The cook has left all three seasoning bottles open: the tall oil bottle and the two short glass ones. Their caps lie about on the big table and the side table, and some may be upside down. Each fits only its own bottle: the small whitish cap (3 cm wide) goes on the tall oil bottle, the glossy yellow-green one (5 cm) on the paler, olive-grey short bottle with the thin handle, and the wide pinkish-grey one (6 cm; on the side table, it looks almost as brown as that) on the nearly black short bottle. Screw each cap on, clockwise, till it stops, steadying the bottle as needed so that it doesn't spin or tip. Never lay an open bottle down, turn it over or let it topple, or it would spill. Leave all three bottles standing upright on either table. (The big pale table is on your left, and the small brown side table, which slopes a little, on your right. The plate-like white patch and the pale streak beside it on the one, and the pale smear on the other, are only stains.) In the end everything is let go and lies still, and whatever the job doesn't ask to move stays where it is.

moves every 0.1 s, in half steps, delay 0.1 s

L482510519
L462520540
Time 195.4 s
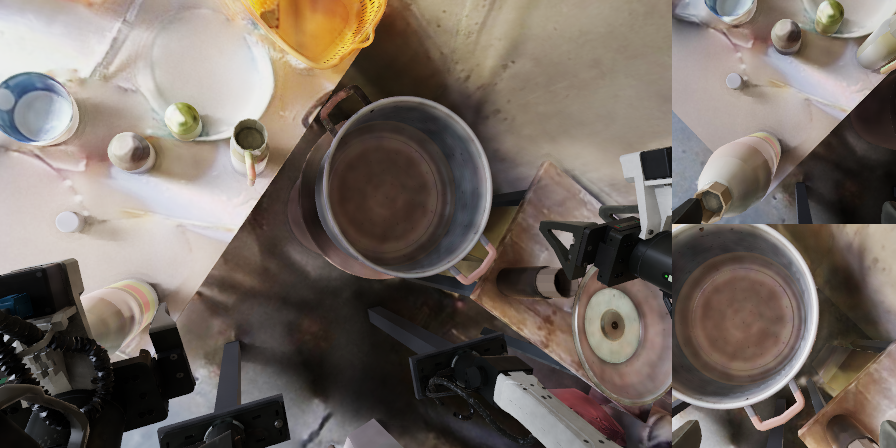C576 R599604256489590542598502521094 L465600230490588547598501520094

L429542574496512501500
L404560601494524500500
L395576609492548497500
L396580605497568497500
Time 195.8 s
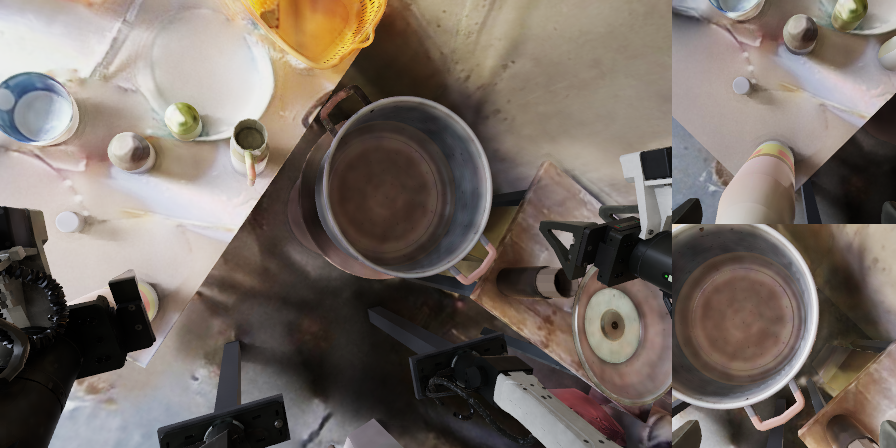C576 R599604256489590542598502521094 L454611239493592539599500517094

L405588587506580494468
L414596573512586491468
L424610551521588489482
L429618538528586487500
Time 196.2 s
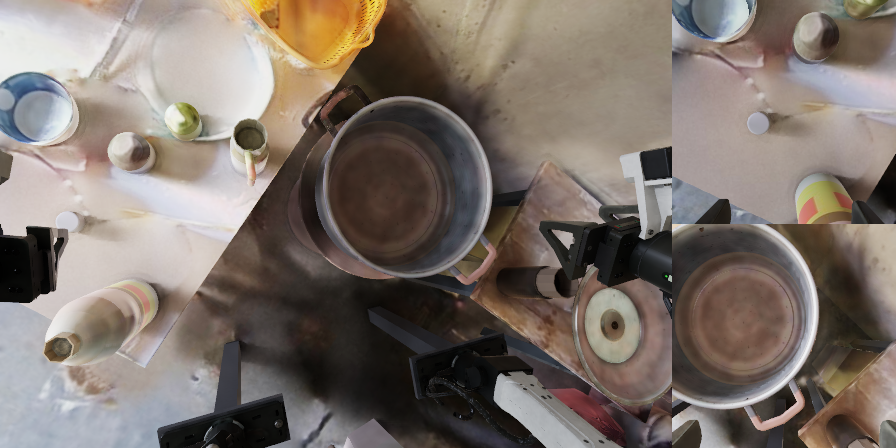C576 R599604256489590542598502521094 L436630252511593534599494486063

L442620507539580486500
L452616487545574487500
L472598473548562490500
L486590467545554488500
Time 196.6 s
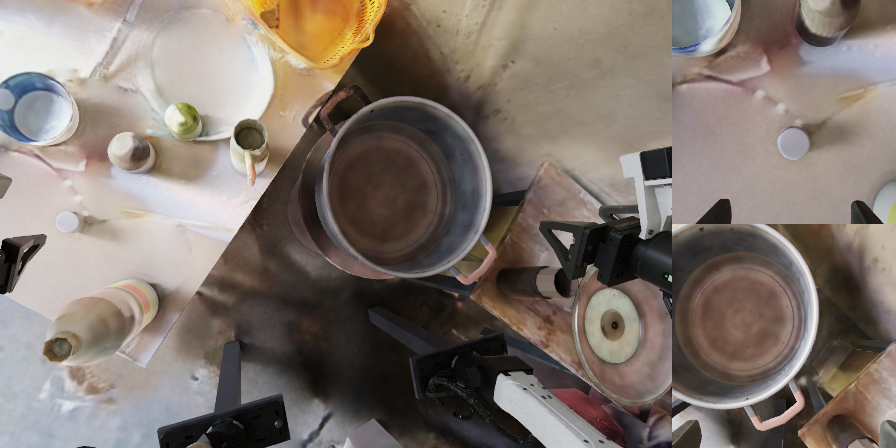C576 R599604256489590542598502521094 L423651251529587539588492453063

L501566479538542490500
L506544489532532493500
L514522497524520492500
L517508500516512491500
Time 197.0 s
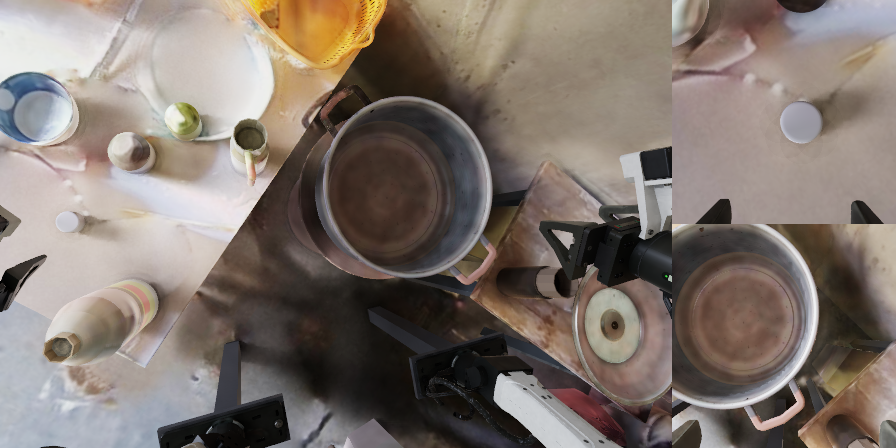C576 R599604256489590542598502521094 L420662247537581546578500437063

L517504500509508488500
L518506498505504487500
L518506496504502484500
L518506496504502484500
